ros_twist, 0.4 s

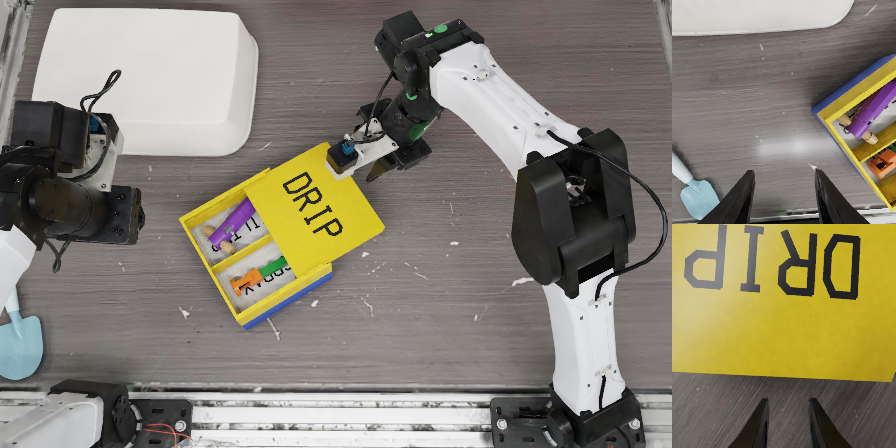R 354 -41 71, -22 43 -88, 82 57 8, 30. L 245 279 156, 26 -3 -97, -8 -100 1, 48. Camera -8 -7 851, 33 1 -94, 0 -100 -2

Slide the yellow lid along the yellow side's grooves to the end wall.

right_twist: {linear: {x: -0.001, y: -0.001, z: -0.001}, angular: {x: 0.00, y: 0.01, z: -0.01}}
right_gripper: {position: 0.030}
left_twist: {linear: {x: 0.001, y: 0.000, z: 0.000}, angular: {x: 0.00, y: 0.00, z: 0.00}}
left_gripper: {position: 0.048}
